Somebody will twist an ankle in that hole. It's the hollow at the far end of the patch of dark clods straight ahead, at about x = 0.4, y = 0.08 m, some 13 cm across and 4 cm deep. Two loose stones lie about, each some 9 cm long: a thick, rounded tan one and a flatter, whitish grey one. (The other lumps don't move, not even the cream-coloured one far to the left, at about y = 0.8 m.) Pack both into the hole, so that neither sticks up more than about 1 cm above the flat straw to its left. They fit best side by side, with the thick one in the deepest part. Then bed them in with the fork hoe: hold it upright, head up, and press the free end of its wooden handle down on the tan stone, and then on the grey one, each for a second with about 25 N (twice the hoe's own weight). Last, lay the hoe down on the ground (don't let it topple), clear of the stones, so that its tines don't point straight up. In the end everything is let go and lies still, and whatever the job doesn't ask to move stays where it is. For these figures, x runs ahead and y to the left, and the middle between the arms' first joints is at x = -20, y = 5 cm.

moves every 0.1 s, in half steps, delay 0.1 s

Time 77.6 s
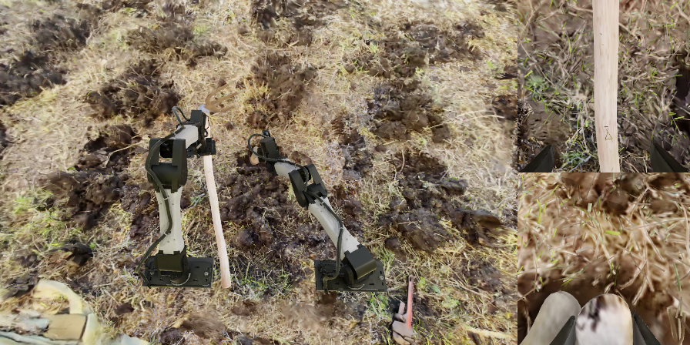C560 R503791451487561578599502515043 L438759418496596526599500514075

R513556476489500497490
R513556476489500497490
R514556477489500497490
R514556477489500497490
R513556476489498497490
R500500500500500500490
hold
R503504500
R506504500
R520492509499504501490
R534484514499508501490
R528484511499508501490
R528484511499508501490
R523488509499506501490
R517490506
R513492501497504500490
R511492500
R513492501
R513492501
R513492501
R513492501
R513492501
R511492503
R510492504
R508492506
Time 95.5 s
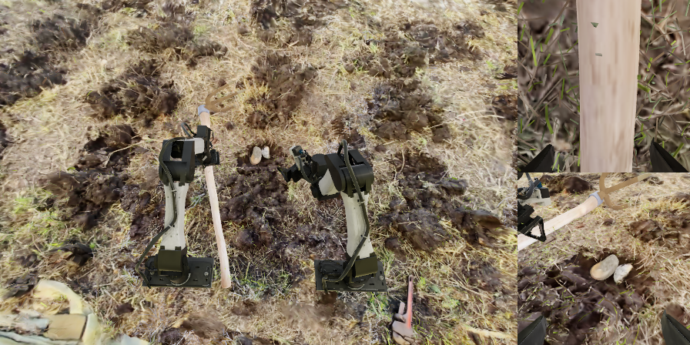C560 R524753408438536569576508564091 L437787422496596526599500515075

R517464509510504499500
R515464510511504500500
R515464510510504499500
R515466510510504499500
R515466510510504499500
R515466510510504499500
R515466510510504499500
R515466510510504499500
R514470509510504499500
R510480504507502499500
R507494501
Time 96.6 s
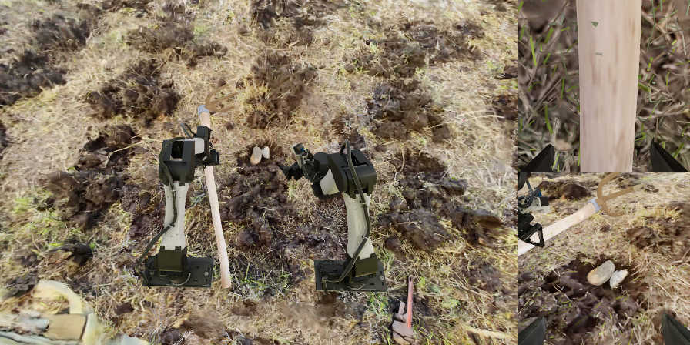C560 R525750409438534571577506564091 L437787422496596526599500515075

R506498500
R504498501
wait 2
R508500511500496497500 L500500500500500500460
R513500521500492497500 L500500500500500500460
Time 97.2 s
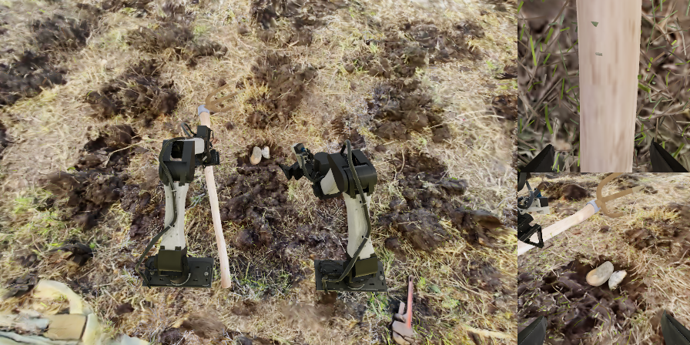C560 R526750409438534571577505564091 L437787422496596526599500515065

R515498535500486497500 L500500500500500500460
R511492542503482497500 L497500500499500501463
R507496535503480497500 L496500499499500501464
R501502524501480499500 L497498500500500503464
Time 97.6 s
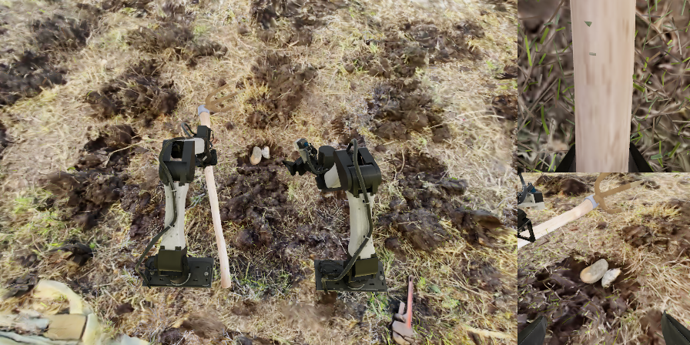C560 R530749415436537568574505567091 L438787422497596526599499514037

R498508516500482500500
R499514513500484500500
R500520511497486500500
R500528511496488499500
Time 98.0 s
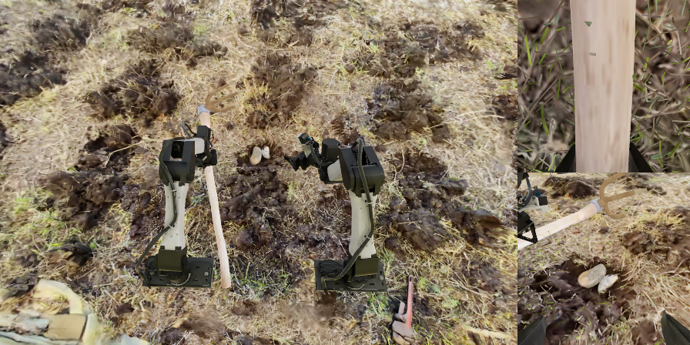C560 R531747418432536564570504572091 L438787422497596526599499514037

R501532510494488500500
R500532506494490500500
R499530501494492500500
R497528497494494500500
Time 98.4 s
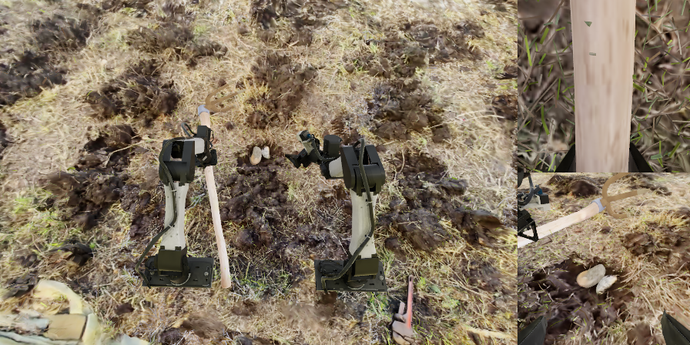C560 R532747420430536561567503574091 L438787422497596526599499514037

R496528496494496500500 L496500499
R497528497 L497500500
R497528497 L497500500
R497528497 L496500499
R497528497 L494500500
R497528497 L494500500
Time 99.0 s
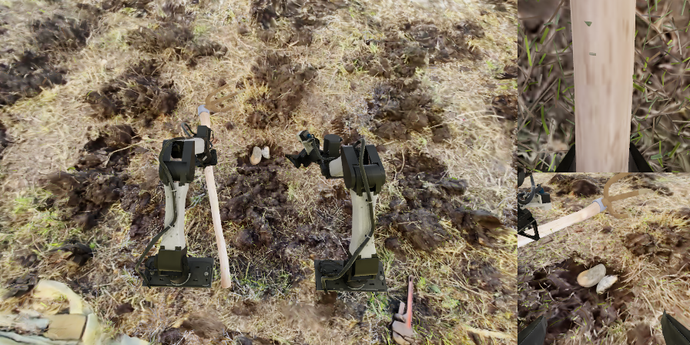C560 R532747420430537561566503575091 L438787422497596526599499514037

R497526497 L497500500
R497516497
R497506500
L494500500
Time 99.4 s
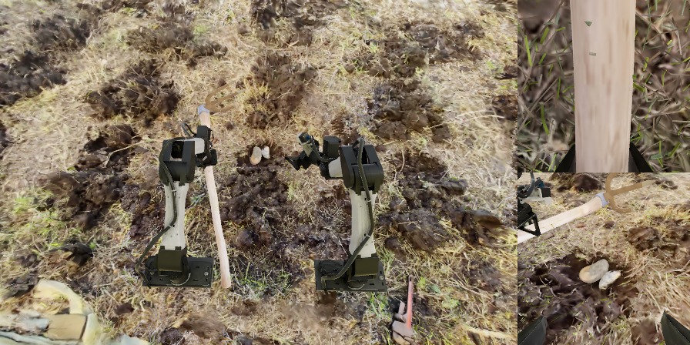C560 R531751420429538559566505575091 L438787422497596526599499514037

L494500500
L497498500
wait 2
L494500500
L494500500
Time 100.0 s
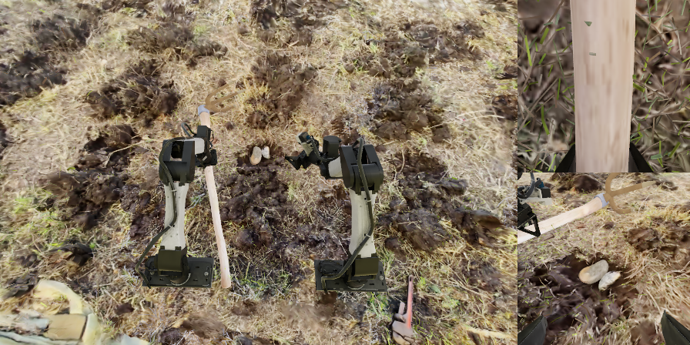C560 R531750420429538559566505575091 L438787422497596526599499514037

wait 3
L497494506501498501490
L496488510504498501490
L498470524508498500490
L497454537513498501490
L497436551518498502490
L498418566524498502490
L497404574528498500490
L498390581531498500490
L498378583533498499490
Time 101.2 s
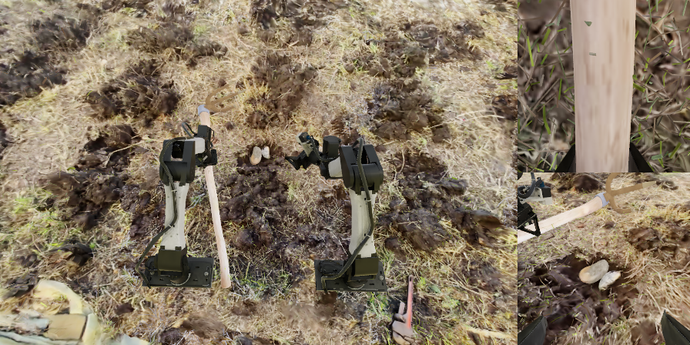C560 R531751420429538559566505575091 L438787422496596526599500514037

L501378583533498499490
L505382582534500495490
L511384582534502492490
L511384582534502492490
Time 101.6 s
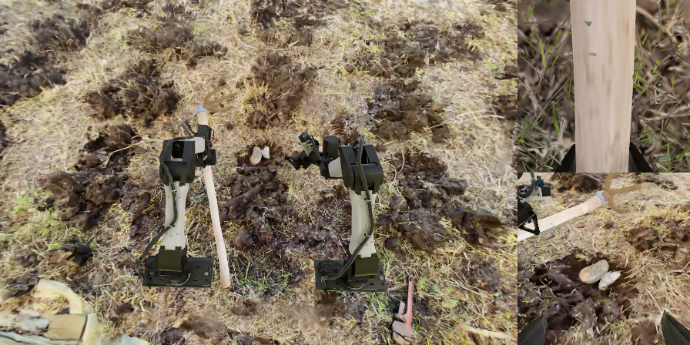C560 R531751420429538559566505575091 L436787422492596526599504515037

L512384584534502492490
L512384584534502492490
L512384584534502492490
L512384584534502492490
L512384584534502492490
L512374584534502492490
L509368578534500492490
L508366568531500495490
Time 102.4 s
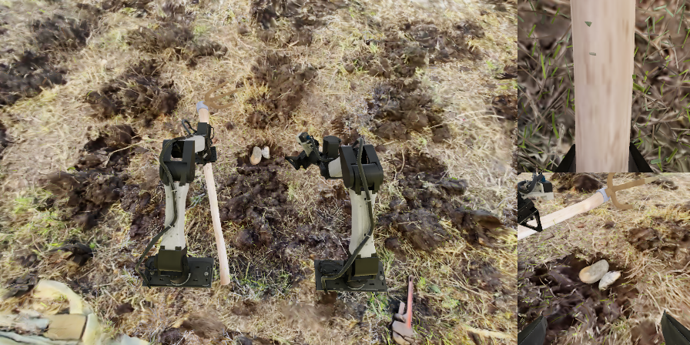C560 R531751420429538559566505575091 L437784427494595529599502514037

L504364561530498496490
L505366559530498496490
L504366558530498496490
L504370558528498495490
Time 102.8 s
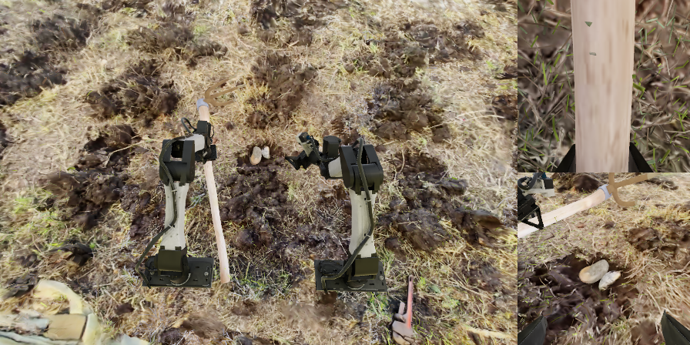C560 R531751420429538559566505575091 L437783427494595530599502514037

L504362558530498496490
L504368555528498495490
L504358555530498496490
L504362552528498495490
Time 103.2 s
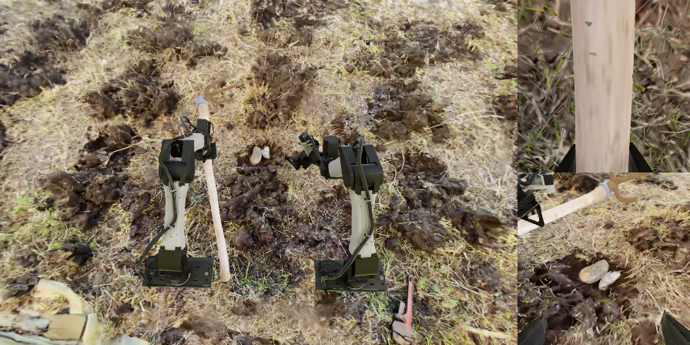C560 R531751420429538559566505575091 L437781429494595532599501514037

L505366551527498496490
L505362551527498496490
L510356538527500496490
L510360535525500494490
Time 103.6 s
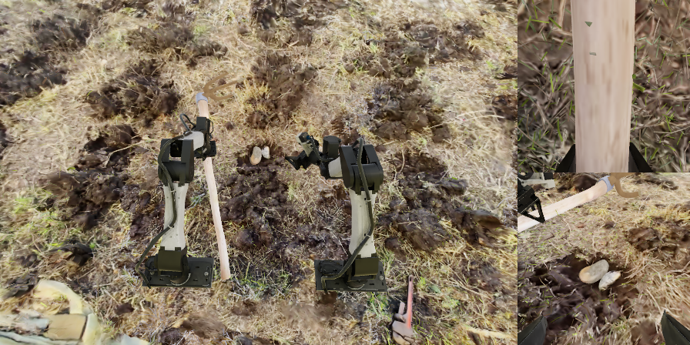C560 R531751420429538559566505575091 L437778430494594534599501514037

L514356523525500494490
L521358502524500493490
L530368479520502492490
L533374470517502492490
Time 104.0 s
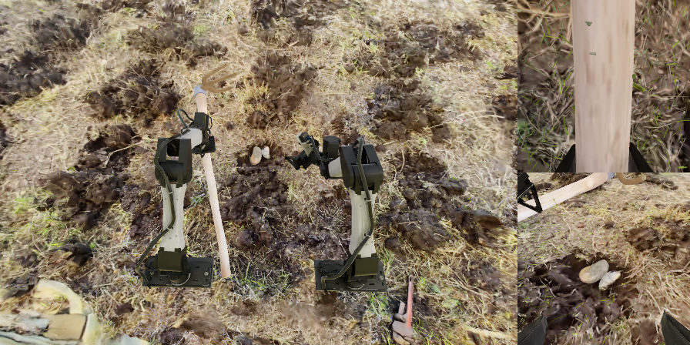C560 R531751420429538559566505575091 L437768430495592538599500515037

L541380468517504492490
L548366480523506492490
L550352490528506489490
L549328507537506489490
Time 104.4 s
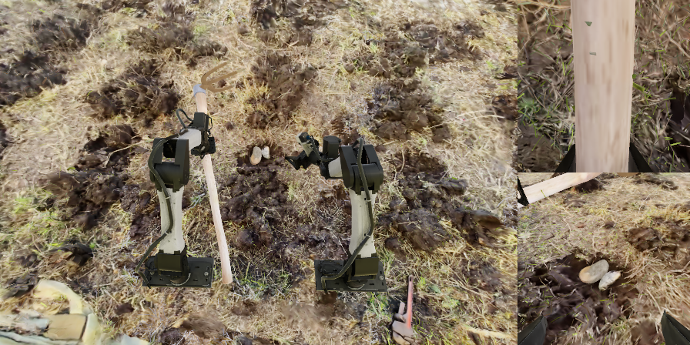C560 R531751420429538559566505575091 L440761424495592539599499514037

L537348514534504489490
L535340519537504489490
L535336516538504490490
L540328509538504490490
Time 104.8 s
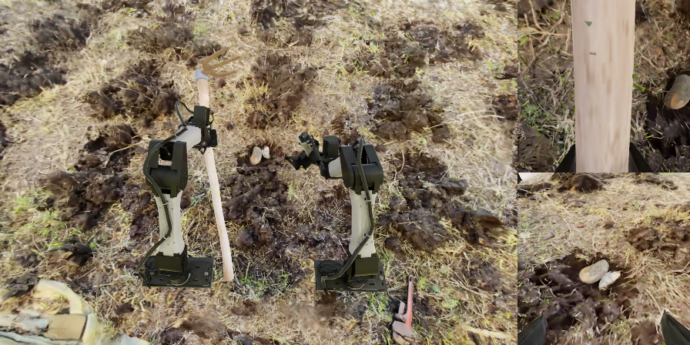C560 R531751420429538559566505575091 L444747427498587549599496512037

L537356503531504492490
L530386502526504492490
L521414499518504493490
L514432497516502493490
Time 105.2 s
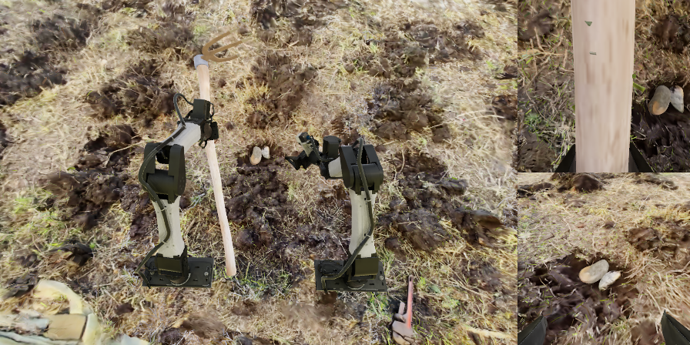C560 R531751420429538559566505575091 L447736429500583556599493510037

L513434496516502493490
L513434496516502493490
L513434496514502494490
L513432499516502493490
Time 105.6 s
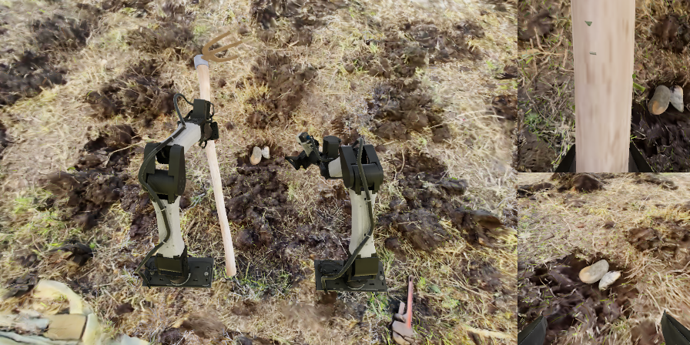C560 R531751420429538559566505575091 L447736428500583556599493510037

L513432499516502493490
L513432499516502493490
L521394502524504493490
L530358504533504490490
L530360504533504490490
L537328506541506490490
L533346504537506492490
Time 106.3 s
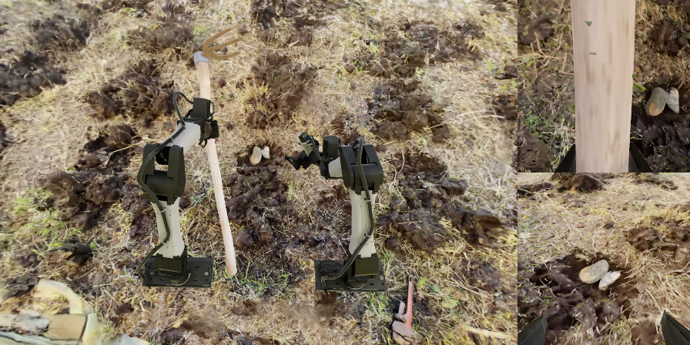C560 R531751420429538559566505575091 L448732429501581558599492510037

L535332507540506492490
L528356506534506492490
L531338509540506492490
L528350509538506490490
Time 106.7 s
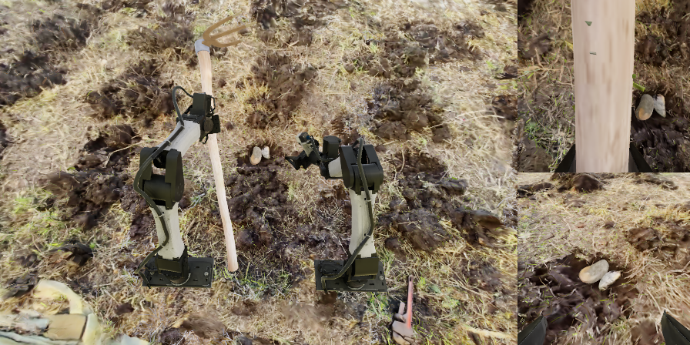C560 R531751420429538559566505575091 L451724430503577563599491507037

L525356509535504490490
L531326511542506489490
L528334511541506490490
L525340511541504490490
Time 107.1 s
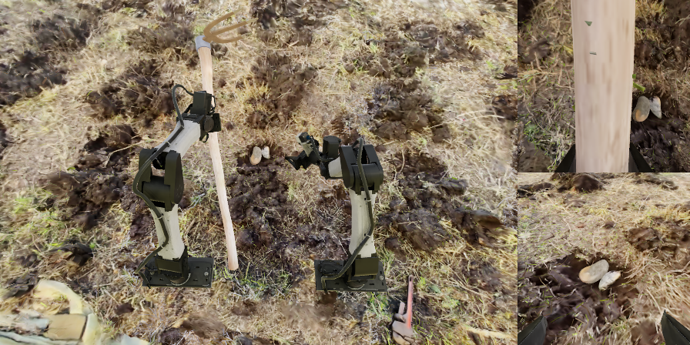C560 R531751420429538559566505575091 L452720430503576565599490506037

L524348513538504490490
L521356513537504492490
L528322514545506489490
L528324514544506490490
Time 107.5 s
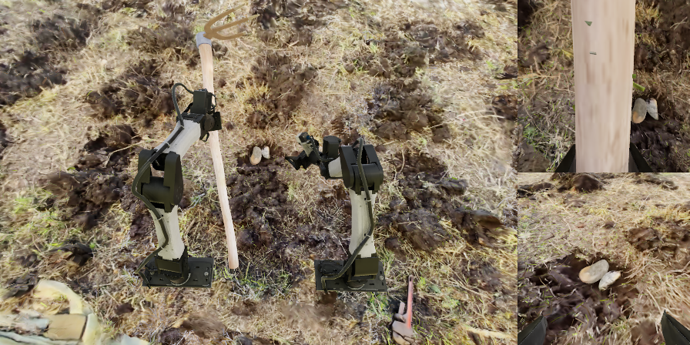C560 R531751420429538559566505575091 L453718430504574567599490505037

L527326513544506490490
L524332513542504489490
L521340510541504490490
L518350510538504490490
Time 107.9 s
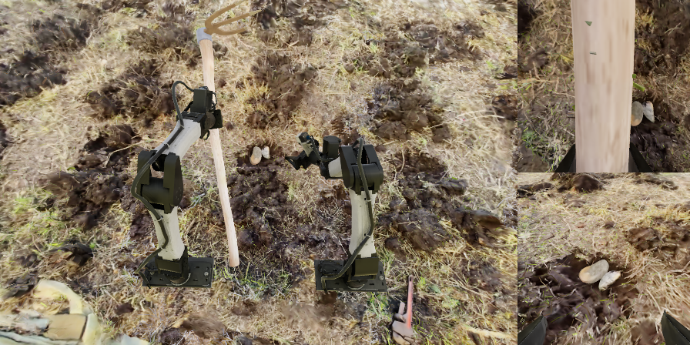C560 R531751420429538559566505575091 L454715431505572569599489504037

L520354509537504492490
L518356507535504490490
L520356509535504490490
L520356509537504492490
L520356509537504492490
L518356507535504490490
L518356507535504490490
L520356509535504490490
L500500500500500500490
hold
L501492501
L507484504506502497490
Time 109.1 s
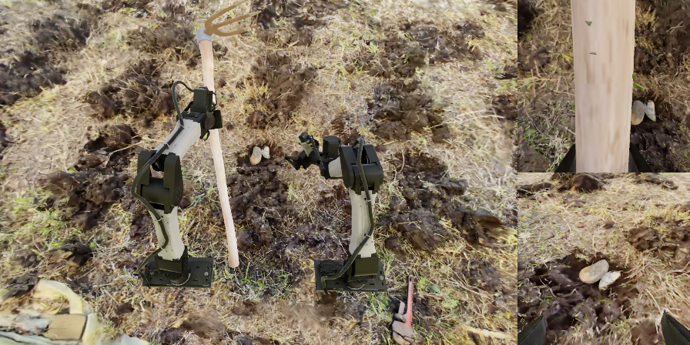C560 R531751420429538559566505575091 L454716430504574567599490505037

L510474507509502497490
L507472507509502497490
L508460509513502496490
L510448510516502496490
L513418510524502493490
L515386513533504490490
L521354513541504488490
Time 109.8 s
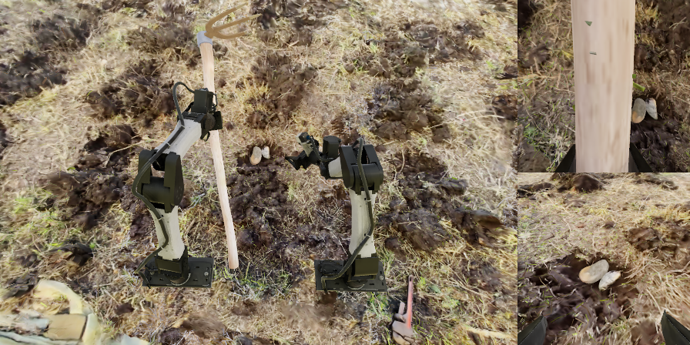C560 R531751420429538559566505575091 L454717431504573568599490505037

L525324509545506486490
L524332502541506488490
L524344499538506487490
L523358500534506489490
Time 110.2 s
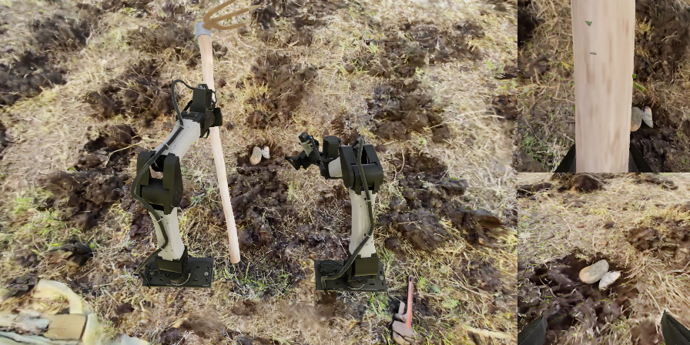C560 R531751420429538559566505575091 L455712432505569572599489504037

L530336502541508488490
L528344500540508489490
L528346500537506489490
L524350499537506489490
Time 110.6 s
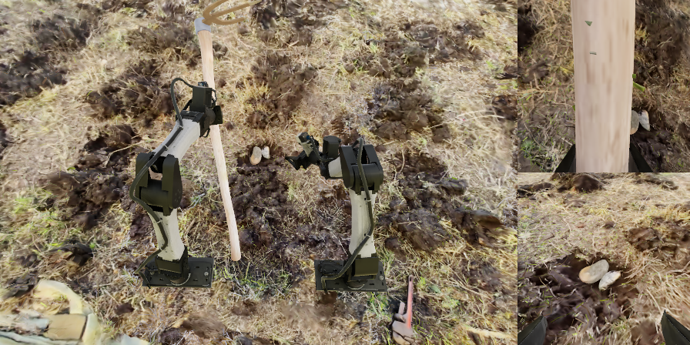C560 R531751420429538559566505575091 L455709433506567574599488503037

L521354499535506490490
L518358499534506489490
L527324502542508489490
L527324502544508488490
L525326500542506489490
